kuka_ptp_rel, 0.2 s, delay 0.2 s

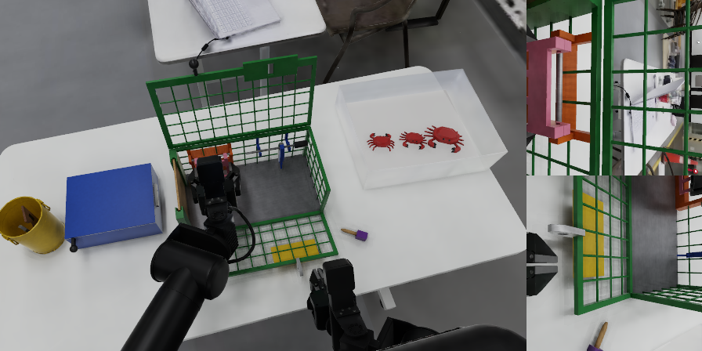R joints 25 -20 32 -123 -32 32 -48, 315 -99 39, 74 -3 -67, -4 -100 0, 3. L joints -25 14 -48 -71 42 11 36, 604 67 68, 90 -4 -42, -5 -100 0, 72. Camera 153 62 863, 46 -11 -88, -24 -97 0

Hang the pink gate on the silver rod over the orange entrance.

R: GRIP(3.0)
L: PTP_REL {A1 -1.34, A2 -1.05, A3 0.23, A4 2.60, A5 -0.12, A6 -0.27, A7 -1.07}
L: GRIP(30.5)
